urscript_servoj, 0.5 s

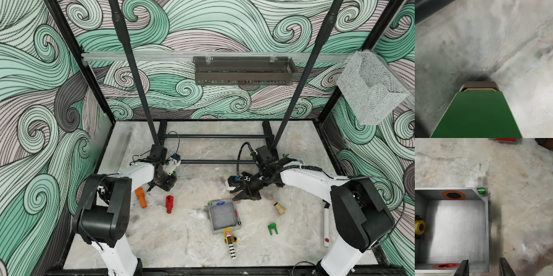R joints 27 105 64 -35 -42 -69, 276 -41 87, -12 69 -71, 98 17 0, 25. L joints -8 105 58 -28 6 21, 363 232 21, 26 -15 -95, -50 -86 0, 34. Camera -52 74 844, 63 -1 -78, -1 -100 1
servoj([0.4766, 1.8270, 1.1130, -0.6190, -0.7366, -1.2010]) # right
rq_move(189) # right
servoj([-0.1366, 1.8313, 1.0197, -0.4852, 0.1074, 0.3606]) # left
rq_move(166) # left

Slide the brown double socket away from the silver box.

servoj([-0.1259, 1.8345, 1.0288, -0.4797, 0.1217, 0.3651]) # left
rq_move(108) # left
